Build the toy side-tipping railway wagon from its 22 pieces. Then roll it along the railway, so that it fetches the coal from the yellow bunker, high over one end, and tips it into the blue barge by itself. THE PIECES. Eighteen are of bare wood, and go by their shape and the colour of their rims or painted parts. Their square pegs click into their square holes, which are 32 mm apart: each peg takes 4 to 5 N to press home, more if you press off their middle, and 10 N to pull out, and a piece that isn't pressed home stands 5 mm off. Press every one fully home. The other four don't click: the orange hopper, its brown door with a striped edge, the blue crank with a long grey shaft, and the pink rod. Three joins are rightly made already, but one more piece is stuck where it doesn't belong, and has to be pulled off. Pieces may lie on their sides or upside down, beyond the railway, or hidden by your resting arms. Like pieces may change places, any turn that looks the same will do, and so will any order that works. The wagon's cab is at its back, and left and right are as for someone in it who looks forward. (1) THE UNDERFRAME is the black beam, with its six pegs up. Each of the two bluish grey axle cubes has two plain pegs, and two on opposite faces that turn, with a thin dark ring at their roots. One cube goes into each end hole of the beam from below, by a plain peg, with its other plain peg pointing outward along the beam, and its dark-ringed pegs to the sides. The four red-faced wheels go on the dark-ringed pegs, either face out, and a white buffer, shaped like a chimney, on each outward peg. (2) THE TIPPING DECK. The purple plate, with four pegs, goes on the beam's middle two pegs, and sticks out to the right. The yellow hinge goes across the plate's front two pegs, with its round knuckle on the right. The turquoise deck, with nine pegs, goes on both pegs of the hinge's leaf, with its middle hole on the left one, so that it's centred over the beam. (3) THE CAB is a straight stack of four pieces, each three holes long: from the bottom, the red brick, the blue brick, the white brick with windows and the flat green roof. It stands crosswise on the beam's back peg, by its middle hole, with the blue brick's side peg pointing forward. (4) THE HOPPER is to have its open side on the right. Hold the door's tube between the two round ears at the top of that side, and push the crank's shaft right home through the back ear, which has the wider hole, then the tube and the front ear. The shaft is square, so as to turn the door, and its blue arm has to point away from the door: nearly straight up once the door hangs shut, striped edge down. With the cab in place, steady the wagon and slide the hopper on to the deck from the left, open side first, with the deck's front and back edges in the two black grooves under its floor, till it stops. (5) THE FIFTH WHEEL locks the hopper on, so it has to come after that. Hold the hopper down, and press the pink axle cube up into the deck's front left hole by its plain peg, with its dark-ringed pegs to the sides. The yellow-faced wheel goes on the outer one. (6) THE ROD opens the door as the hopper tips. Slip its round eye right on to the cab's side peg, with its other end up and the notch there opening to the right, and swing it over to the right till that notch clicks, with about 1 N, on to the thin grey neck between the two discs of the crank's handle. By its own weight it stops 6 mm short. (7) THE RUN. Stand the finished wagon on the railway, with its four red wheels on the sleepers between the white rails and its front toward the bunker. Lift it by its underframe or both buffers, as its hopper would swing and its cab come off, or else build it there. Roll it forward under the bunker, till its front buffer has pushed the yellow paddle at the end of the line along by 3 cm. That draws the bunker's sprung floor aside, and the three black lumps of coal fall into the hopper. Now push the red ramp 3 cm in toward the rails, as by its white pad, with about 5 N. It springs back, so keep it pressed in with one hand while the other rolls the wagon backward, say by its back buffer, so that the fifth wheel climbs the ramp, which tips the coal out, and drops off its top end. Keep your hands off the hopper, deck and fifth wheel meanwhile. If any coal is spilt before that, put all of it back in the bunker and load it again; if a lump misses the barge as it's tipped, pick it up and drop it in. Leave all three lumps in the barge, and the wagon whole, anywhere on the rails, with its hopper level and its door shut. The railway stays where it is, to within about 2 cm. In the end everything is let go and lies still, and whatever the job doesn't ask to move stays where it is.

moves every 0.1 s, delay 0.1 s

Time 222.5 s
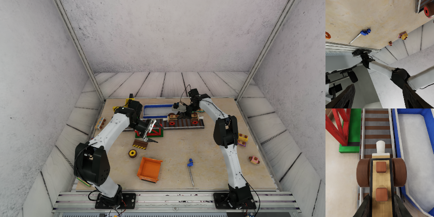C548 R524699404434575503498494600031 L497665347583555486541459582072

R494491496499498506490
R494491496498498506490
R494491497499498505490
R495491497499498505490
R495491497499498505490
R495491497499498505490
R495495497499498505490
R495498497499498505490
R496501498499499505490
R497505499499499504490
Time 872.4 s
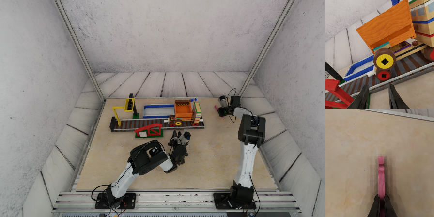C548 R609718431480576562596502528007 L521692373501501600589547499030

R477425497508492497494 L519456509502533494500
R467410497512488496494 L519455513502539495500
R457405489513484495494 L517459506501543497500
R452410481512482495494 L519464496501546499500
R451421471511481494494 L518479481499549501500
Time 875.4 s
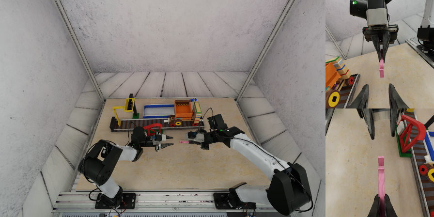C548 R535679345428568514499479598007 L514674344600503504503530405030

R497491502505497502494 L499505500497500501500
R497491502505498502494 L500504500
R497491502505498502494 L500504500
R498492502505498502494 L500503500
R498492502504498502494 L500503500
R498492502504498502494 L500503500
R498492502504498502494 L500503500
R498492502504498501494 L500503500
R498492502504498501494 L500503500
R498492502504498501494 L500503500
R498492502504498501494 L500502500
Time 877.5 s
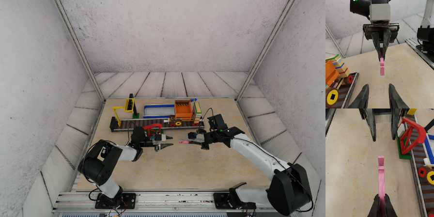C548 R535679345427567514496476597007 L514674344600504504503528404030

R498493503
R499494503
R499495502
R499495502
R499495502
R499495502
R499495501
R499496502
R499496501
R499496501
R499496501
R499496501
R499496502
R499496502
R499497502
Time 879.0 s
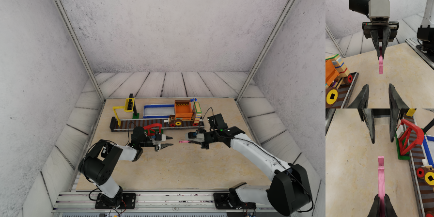C548 R535678345427567515496475597007 L514675344600504504502528404030

R499497501
R500498501
R500498501
R500498501
R500498501
R500498501
R500498501
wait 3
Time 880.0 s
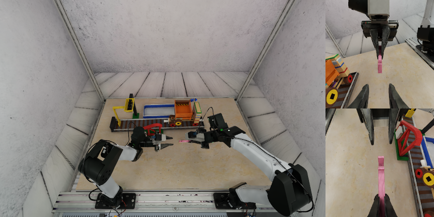C548 R534677345427566515496474597007 L514675344600504504502528404030

hold
L509501500
L516501500
L519501500500500501500
L521496501
L519492504503498499500
L517493505503498499500
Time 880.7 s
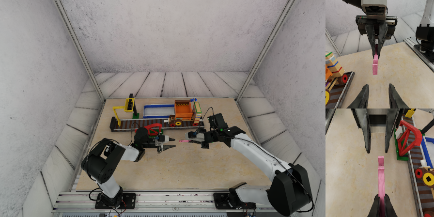C548 R534677345427566515496474597007 L518677343600506502501525403030

L515494505502498499500
L513492505502498499500
L513491504503498499500
L514492503503499499500
L514493503
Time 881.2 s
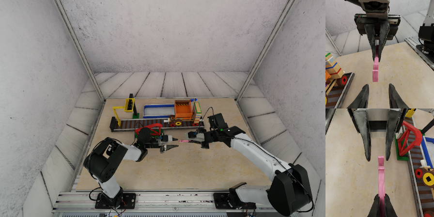C548 R534677345427566515496474597007 L521678343600507504502525403030

L511493504
L508493504
L507492503503499499500
L507492502503499499500
L507491502503499499500
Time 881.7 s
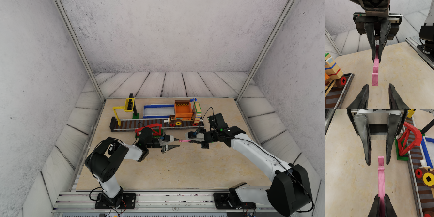C548 R534677345427566515496474597007 L523678343600508504502524403030

L506491502503500498500
L506490502503500498500
L506490502503500498500
L506490502504500498500
L506490502504500498500
L506490502504500498500
L506490503504499498500
L506490503504499498500
L505491502503500498500
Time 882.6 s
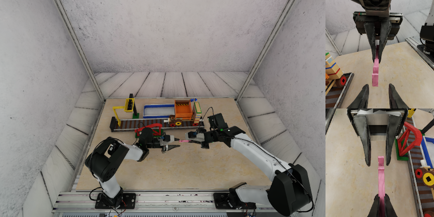C548 R534677345427566515496474597007 L523678343600508504502524403030

L504492501503500498500
L504492501503500498500
L504492501503500498500
L504492501503500498500
L504492501503500499500
L504493501
L503494501
L501496501
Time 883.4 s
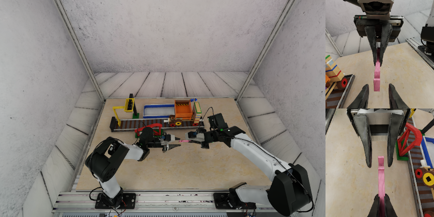C548 R534677345427566515496474597007 L524677344600507504502525403030

L501497500
L501497500
L501497500
L501497500
L501497500
L501497500
L500497500
L500498500
L500498500
L500497500
L500497500
L499498500
L499498499
L499498499
L499498499
L499498499
L499498499
L499498499
L499498499
hold
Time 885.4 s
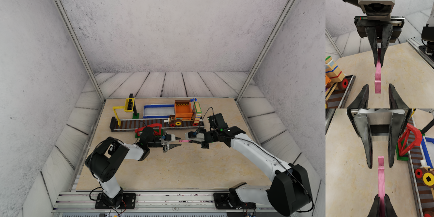C548 R534677345427566515496474597007 L524676344600507505503526404030

hold
hold
hold
L500501500499500500470
L500501500499500500470
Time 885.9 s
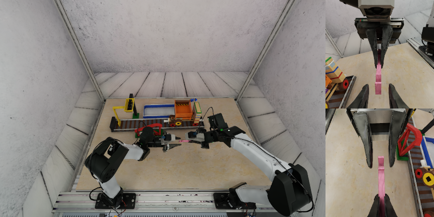C548 R534677345427566515496474597007 L524676344600507505503527404021

L500502500499500500489
L500502500500500500493
L500502500500500500493
L500501500500500500493
L500502500
L500501500
R500501500500501501524 L500501500
R499502500500501500524
R499502500500501500519
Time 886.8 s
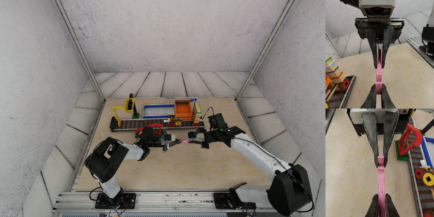C548 R534677345427566515496474596020 L524676344600507505503527404007

R500502499
R500503499
R500503499
R500503499
R500503499
R500503499
R501503499
R501503498
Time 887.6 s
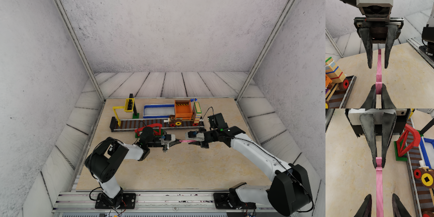C548 R534676346426566516497473596030 L524676344600507505503527404007

R501503498
R501503498
R501503498
R501503498
R501503498 L500502500
R500503498 L500502500
R500503499 L500502500
L500502500
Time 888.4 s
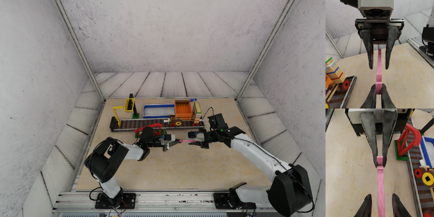C548 R534677345427566516497474596030 L524675344600506505503527404007

L500502500
L500502500
L500502500
L500502500
L500502500
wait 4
R503499499500500500514
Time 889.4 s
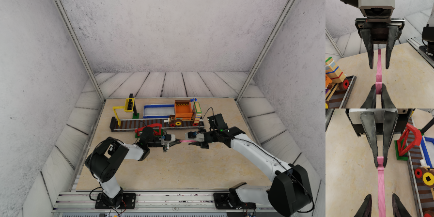C548 R534677345427566516497474596030 L524676344600506505503527404007

R505497499500500500514 L499501500
R512491498500500500508 L503500506496498501493
R517485495 L507499511492495502493
R520470497502498501500 L516497523483489505493
R518455499504496502500 L525493534475484507493
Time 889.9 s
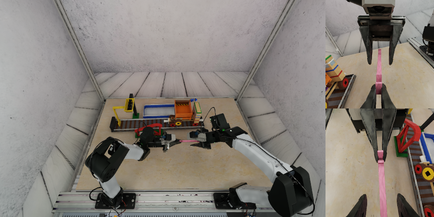C548 R538676345428567517499475597043 L525676345599508506504524403007

R515438504507495503500 L529491541468478510493
R514430505509494503500 L527494543462473513493
R514437515506493502500 L519499538459468516493
R515449524502493501500 L512501532458465518493
R520478542495493500500 L501500523460462519493
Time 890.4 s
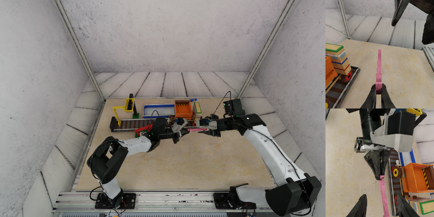C548 R545651353427563526499460592043 L537671359594524526528493404007

R524498552492493500500 L493495516462460519493
R530514557491492502500 L479489507467459520493
R533520557491492504500 L469483500471457520493
R536526551493493506500 L455477491476456521493
R538530546494493508500 L445471484481456521493
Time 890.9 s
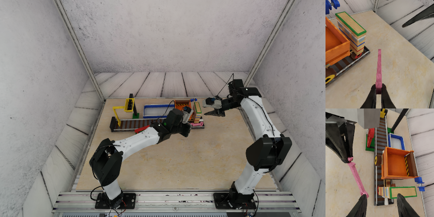C548 R558652381427565521497466594043 L539666364569556546569470434007

R536540537493494509500 L432463478487457522493
R533548533492495510500 L422457474492457522493
R526560524490496510500 L414452471498459521493
R521567520489496510500 L409449470502461521493
R515568514490497510500 L416459478505468519493
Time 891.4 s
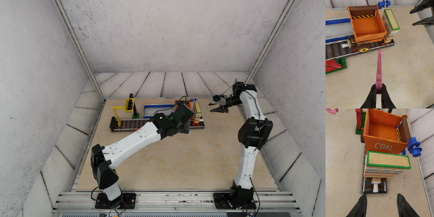C548 R574673400423563514496473596043 L522651356529574561595483475007

R511566512491498510500 L424468487507473517493
R502554506493499509500 L441490501505481513493
R495544506496499507500 L458502511504487509493
R491528503499500506500 L472510519504492505493
R490519501499500506500 L479513524504494503493
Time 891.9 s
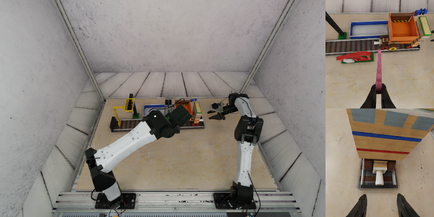C548 R578697405420560508496482598043 L505646354503574567600499498007

R490512499499500506500 L486505521505497501493
R492501501499500505500 L491497516506498500493
R494497499499500505500 L493491510505499499493
R495495498498501505500 L493490505504499499493
R495495498497501505500 L491490503503499500493
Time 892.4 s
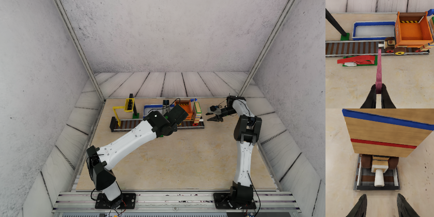C548 R577702405420559508496481598043 L503652361500573568600500501007

R495495497497500505500 L490491501
R495495496497500505500 L489491500
R495495496497500505500 L489491500
R495495496497500505500 L489491500
R495495496497500505500 L489491500
R495495496497500505500 L489491500
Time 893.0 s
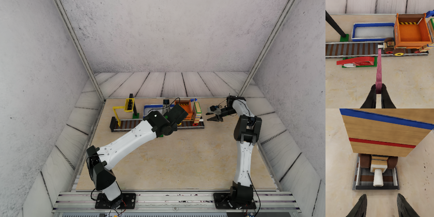C548 R577702406419559509496480598043 L503652361500573569600500500007

R496496496497500504500 L489491499
R497497496497500503500 L490492499
R498499498 L492493498
L494496499
L494498499
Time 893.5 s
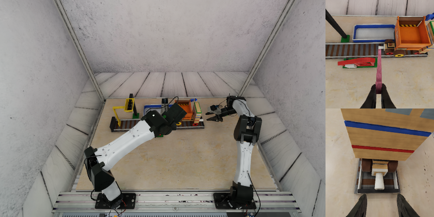C548 R576701405418556508497482598043 L502650361501572569600499501007

R499502499 L494498499
R499503498 L494498499
R499503499 L494498499
R500504499 L494498499
R500504499 L494498499
R500504499 L495498499
R500504499 L495498500
R500504499 L496499500
R500504499 L496499500
R500504499 L496499499
